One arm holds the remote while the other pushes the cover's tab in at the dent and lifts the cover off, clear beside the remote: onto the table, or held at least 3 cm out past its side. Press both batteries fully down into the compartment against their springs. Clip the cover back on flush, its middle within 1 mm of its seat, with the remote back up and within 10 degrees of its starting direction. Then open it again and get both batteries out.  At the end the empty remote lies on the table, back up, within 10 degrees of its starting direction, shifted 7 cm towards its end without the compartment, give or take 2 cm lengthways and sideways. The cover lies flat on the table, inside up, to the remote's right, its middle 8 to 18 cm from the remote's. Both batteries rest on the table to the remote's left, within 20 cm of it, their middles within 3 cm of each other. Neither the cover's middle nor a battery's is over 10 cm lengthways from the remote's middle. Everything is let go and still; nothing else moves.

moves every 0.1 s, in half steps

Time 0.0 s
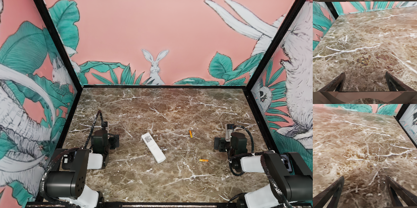C551 R593716364509559580600492495091 L434715368486558580599511509091

R496492499496496495500 L508492499494498496500
R490484497492490488500 L516486499487496492500
R475468496485480475500 L540474501473492484500
R457452498481468464500 L559454511466488476500
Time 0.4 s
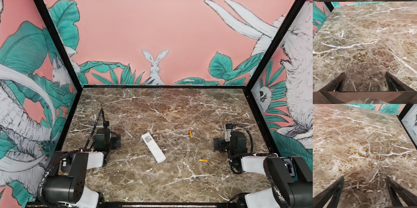C551 R591714364508562578599486501091 L438714368488566574599508509091

R433458489472458455500 L581464508454480469500
R423476472463452447500 L589490488438474466500
R414500458457448443500 L595516469423470467500
R413510450454448442500 L593534457416466470500
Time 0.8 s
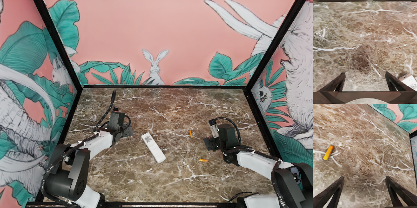C551 R574707363501571571589468531091 L455708373496582557599495515091

R413510450457446443500 L593534451414464472500
R412510454457444443500 L597524450415464474500
R414510453460442446500 L599516449416464476500
R416508453461440448500 L601510448416464478500
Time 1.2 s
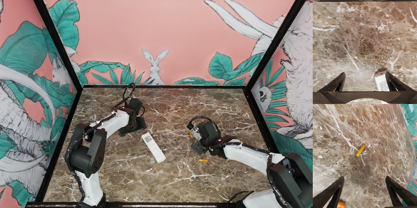C551 R555707358498582557565458563091 L473711374502597524594490531091

R415506451462436452500 L595508444418464482500
R416506453463434454500 L587504440417466486500
R413506452464432457500 L564500440429472491500
R412506448463428460500 L543496441441476495500
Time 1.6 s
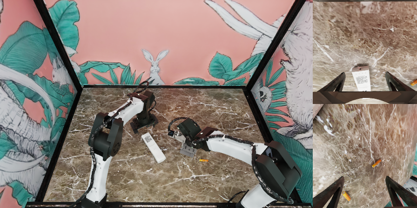C551 R537707354497590544531459586091 L488714374509600497589494546091

R410506447462424464500 L515492440455484499500
R409506445461422467500 L504490450468488500500
R411506444460420471500 L498490458477494502500
R410506442461420473500 L497492467482496502500
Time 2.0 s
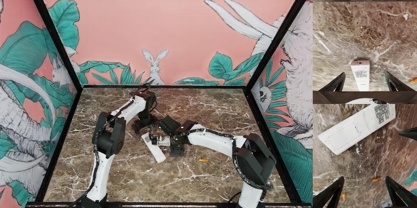C551 R519706350495595530492470595091 L489713370510599487587498550091

R420506441462422477500 L499492473485496501500
R427506441465426478500 L500492477487496500500
R452508447468440481500 L499494479489498499500
R473510452473452484500 L499496484492498501500
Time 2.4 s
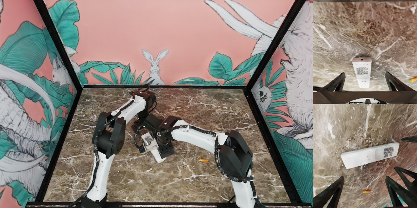C551 R504705346492598517460481590091 L489713368510598483586500551091

R499512460478470486500 L499498490494500500500
R512510466483482487500 L498500494
R514510472488488489500
R511508477490492491500
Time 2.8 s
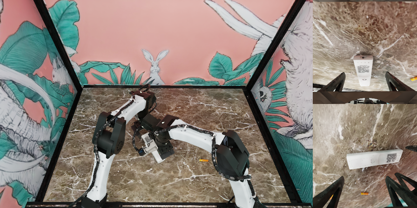C551 R503706344493599512452486587091 L489712367510598481586501552091

R509508478491494493500
R509510478491496493500
R508508480491496493500
R506506487494498494500
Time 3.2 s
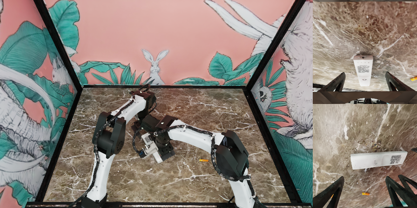C551 R504706341495600509450490586091 L489712367510598481586501552091

R504504494
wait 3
R499498503
hold
hold
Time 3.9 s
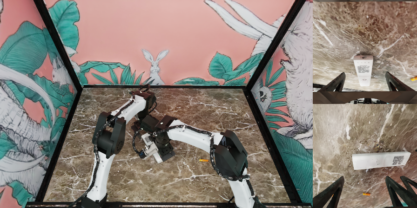C551 R504707341496600507450492586091 L489712367510598481586501552091

hold
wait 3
L499502503496500499500
L497504503490500497500
L496512501484500491500
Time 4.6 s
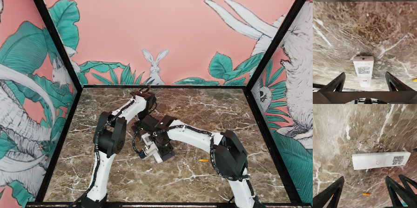C551 R504707341496600507450492586091 L489714367510597478586502551091

L495514504478500486500
L491516505478498486492
L491518505480498486492
L497514499486500490484
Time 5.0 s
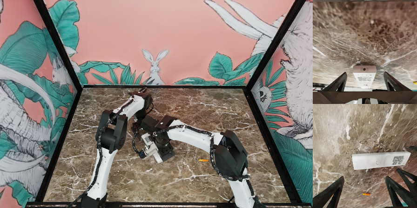C551 R504707341496600507450492586091 L488719368515594469586503551081

L502510495491500493488
L504500499496500495488
L504496501499498496494
L503496501
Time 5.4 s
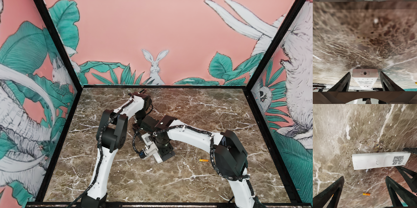C551 R504707341496600507450492586091 L488720367517593467586502550067

L503496501
L503496501
L501496502
L501496502
hold
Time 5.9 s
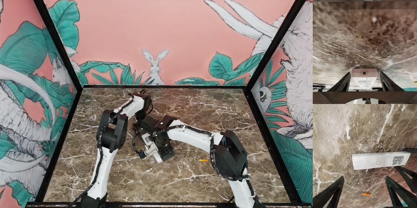C551 R504707341496600507450492586091 L488720367518593467586502551067

L499496503
hold
hold
hold
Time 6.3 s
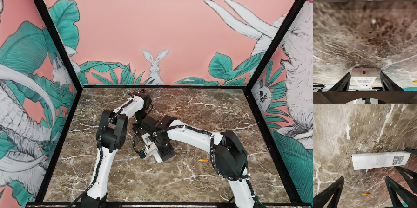C551 R504707341496600507450492586091 L488720367518593467586501551067

hold
hold
hold
hold
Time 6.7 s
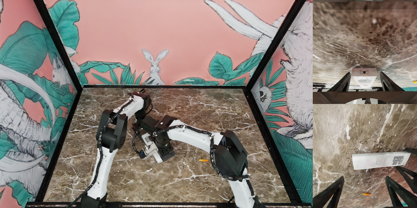C551 R504707341496600507450492586091 L488720367518593467586502551067

hold
hold
L500500500500500500463
L500500500500500500463
L500500500500500500480
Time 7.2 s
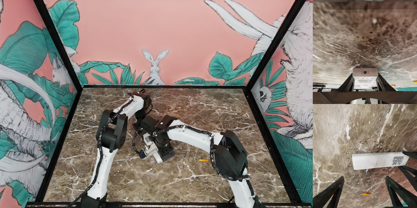C551 R504707341496600507450492586091 L488720367518593467586502551048

L500500500500500500483
L500500500500500500483
L500500500500500500483
R499510504
R498522507503498501500
R494538508
R492552507
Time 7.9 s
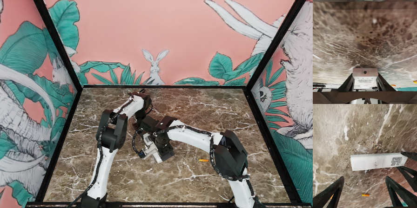C551 R503708341495599509449490586091 L488720367518593467586502551048

R494552500 L498510505503502503490
R496548495 L493520511504502505490
R501540496 L493518511504502505490
R502532495 L493518511504502505490
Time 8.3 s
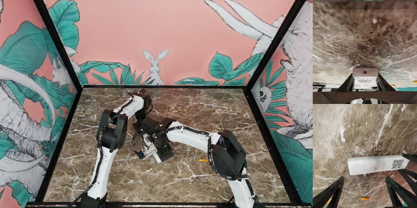C551 R503710342494599509449489586091 L488720367518592466586502551048

R502530495 L495518510506502504490
R504530494 L495518510506502504490
R506530494 L493518511506502504490
R506530494 L493518511506502504490
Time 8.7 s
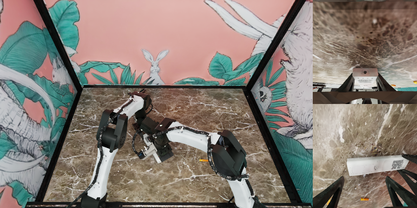C551 R503711342494599509449489586091 L488720367518592466586502551048

R506526494 L495518510506502504490
R503516497 L495518510506502504490
R499506498 L494516508506502504490
L494516506
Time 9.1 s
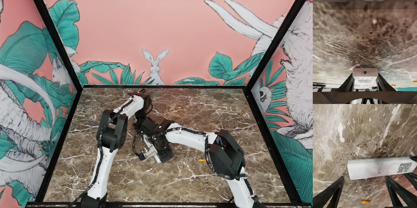C551 R503714342496600508449491586091 L488720367518592466586502551048

L496516506
L494516506
L494516506
L494516506
L494516506
L494516506
L494516506
L494516506
R497504497500500500495 L496516506
R494510496500500500495 L494516506
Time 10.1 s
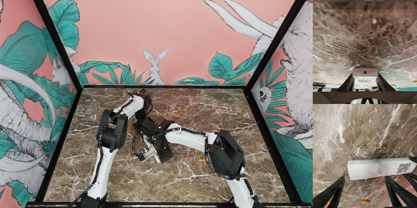C551 R503714341496600509449490585088 L488720367518592466586502551048

R490514495500502500494 L494516506
R492514496 L496516506
R495514498 L494516506
R499514498 L494516506
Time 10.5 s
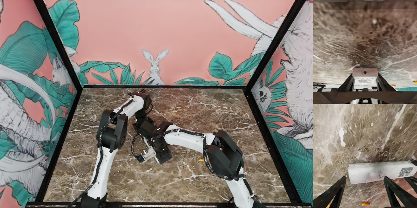C551 R502716340496600508448491585084 L488720367518592466586502551048

R500514500 L496516506
R500512500 L494516506
R497508503 L494516506
R497508503 L494516506
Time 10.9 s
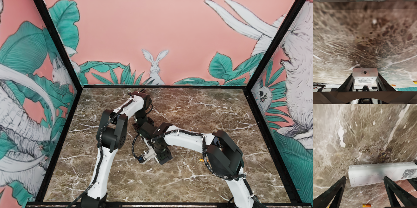C551 R502717340496600508448491585084 L488720367518592466586502551048

R496506501 L494516506
R498506501 L494516506
R498504501 L494516506
R500504500 L496516506
R500504500 L496516506
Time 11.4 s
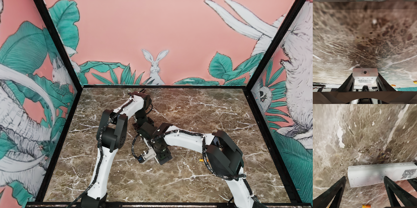C551 R502718340496600509449490585084 L488720367518592466586502551048

R500504500 L494516506
L494516506
L494516506
L494516506
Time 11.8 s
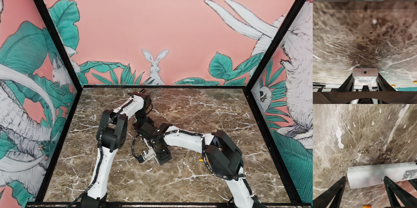C551 R502718340496600509450490586084 L488720367518592466586502551048

L494516506
L496516506
L494516506
L494516506
R500500500500498500495 L496516506
R500500500500498500495 L496516506
R500500500500500500494 L494516506
R500500500500498500494 L494516506
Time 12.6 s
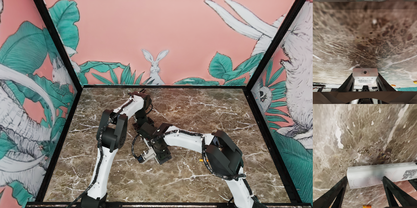C551 R502718340495599509450490586077 L488720367518592466586502551048

R500500500500500500494 L494516506
R501500497498498501494 L494516506
R501500497498498501495 L496516506
R501500497498500501495 L494516506
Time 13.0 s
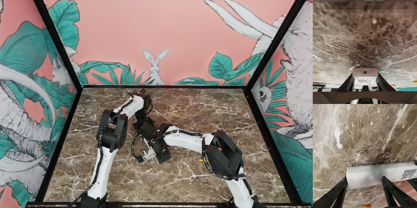C551 R502718341495599509450490586075 L488720367518592466586502551048

R501498497500500500507 L494516506
R501496497501500502500 L494516506
R501496497503500503500 L496516506
R503494497506500504500 L494516506
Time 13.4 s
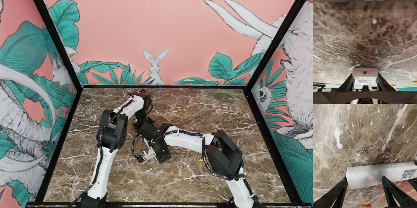C551 R502718341495599510450489586075 L488720367518592466586502551048

R503494497511500507500 L494516506
R503492497513500506500 L494516506
R501492497515500506500 L494516506
R500492500515500507500 L494516506
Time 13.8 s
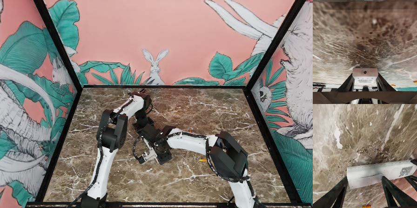C551 R502718340491599514450483585075 L488720367518592466586502551048

R501492497512500504500 L494516506
R501494497507500502500 L494516506
R501496497 L496516506
R501496497 L494516506
R501496497 L494516506
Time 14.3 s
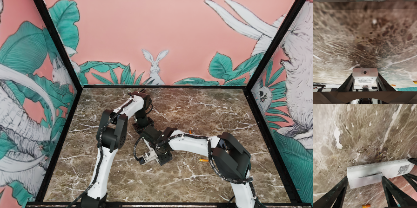C551 R502717340489598518450479584075 L488720367518592466586502551048

R501496497 L494516506
R501496497 L496516506
R501496497 L496516506
R501496497 L494516506
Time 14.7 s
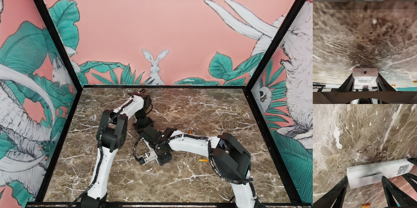C551 R502717340489598519450478584075 L488720367518592466586502551048

R502496499 L494516506
R501496497 L496516506
R501496497 L494516506
R502498499 L494516506
R502496499500500500516 L494516506
R502496499500500500516 L494516506
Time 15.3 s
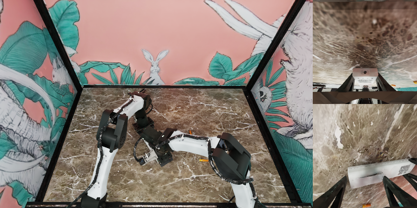C551 R503718340490598518450479584085 L488720367518592466586502551048

R498496501501500502510 L494516506
R494492506 L496516506
R494492506 L494516506
R494492506 L494516506
R494492508 L494516506
R493490509 L494516506
R493484509 L494516506
R493476509 L496516506
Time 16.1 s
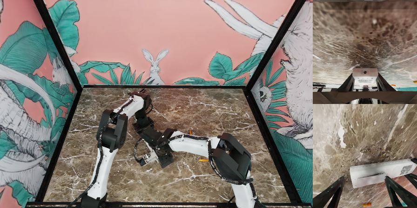C551 R503718339491598518450480584090 L488720367518592466586502551048

R494464508 L494516506
R494452506 L496516506
R492458507502510506500 L496516506
R491470510500518506500 L494516506
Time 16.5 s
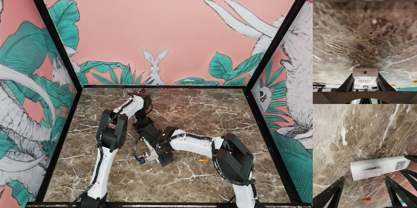C551 R503713339490598518451479585090 L488720367518592466586502551048

R489484510497540510491 L494516506
R487490511494556513491 L494516506
R482492515493576517488 L496516506
R480496515492588520493 L496516506
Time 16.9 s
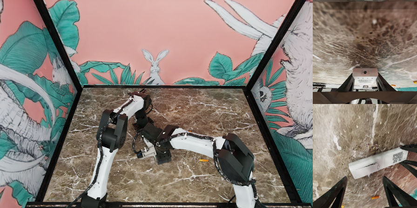C551 R502710340490598519476479595077 L488720367518592466586502551048

R480500515491598522490 L494516506
R482506515488602521493 L494516506
R482512515488604521490 L494516506
R480514515486604522493 L494516506
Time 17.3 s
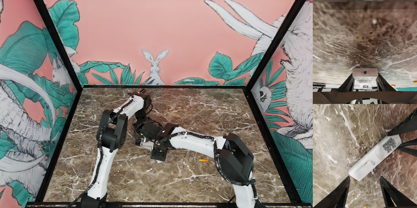C551 R501708342488597520525483595064 L488720367518592466586502551048

R480516515486604522490 L494516506
R480518515486604520493 L494516506
R481518517488598519491 L494516506
R481520519489592518494 L494516506
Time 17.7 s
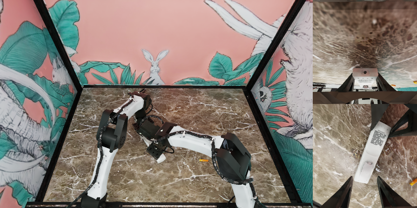C551 R500708343488597520567493574053 L488720367518592466586502551048

R488524519490572514495 L494516506
R491526522493556511500 L494516506
R493526523496536508500 L494516506
R493526522498522505500 L494516506
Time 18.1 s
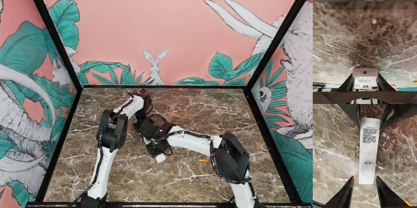C551 R500709343489597520584498555049 L488720367518592466586502551048

R492524520499512503500 L494516506
R491524518501506502500 L494516506
R489524517 L494516506
R489524517 L496516506
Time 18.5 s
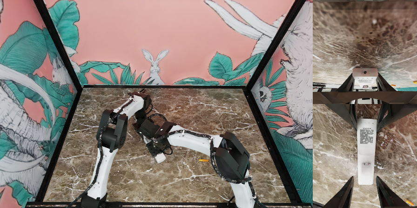C551 R500709344489597520585499552049 L488720367518592466586502551048

R491524516 L494516506
R490524514 L494516506
R489520512 L494516506
R493510511 L494516506
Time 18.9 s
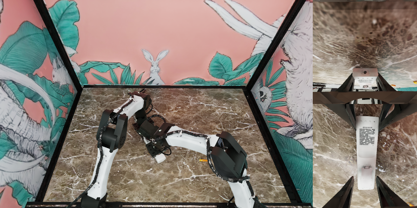C551 R500713345490598520586498552049 L488720367518592466586502551048

R493498509 L496516506
R494492506 L494516506
R495492504 L494516506
R498496501 L496516506
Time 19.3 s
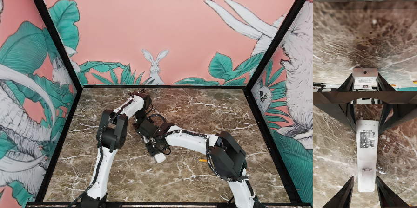C551 R499713346489597521586499551049 L488720367518592466586502551048

L496516506
L494516506
R503502503 L494516506
R506506506499500503500 L494516506
R506510504 L496516506
R505516502 L496516506
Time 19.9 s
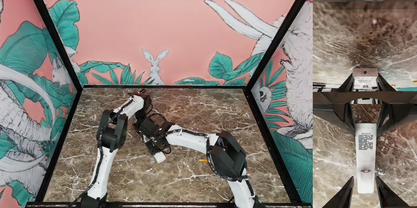C551 R499712347487597521586500550049 L488720367518592466586502551048

R507520496 L494516506
R508524493 L494516506
R509522489497496497495 L494516506
R507518489497498497495 L496516506
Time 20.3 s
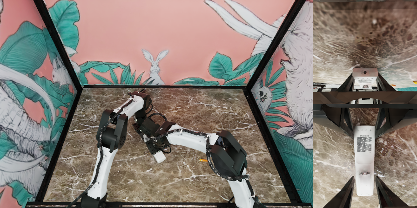C551 R499713348486597522587501550046 L488720367518592466586502551048

R509518489497498497492 L494516506
R509518489497498497492 L494516506
R509518489496496495492 L494516506
R509514490497496497492 L494516506
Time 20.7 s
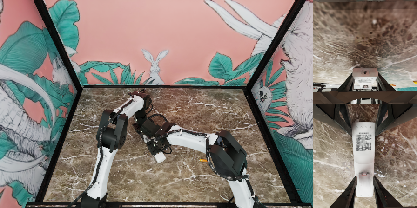C551 R499714348487597521587501550036 L488720367518592466586502551048

R504506494497498499492 L494516506
R502506495497498499492 L496516506
R501500497499498498492 L494516506
R502498499499500498492 L494516506
